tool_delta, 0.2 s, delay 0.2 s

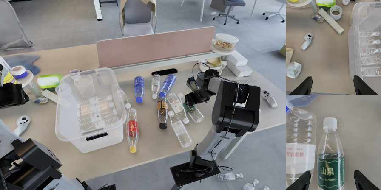R 284 642 535, -16 91 39, 93 0 37, 74. L -440 380 317, -17 84 52, 95 -1 32, 70. Camera 719, 0 74 67, 100 0 0

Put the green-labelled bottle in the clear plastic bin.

R480500542501499500499 L500500500500500500501
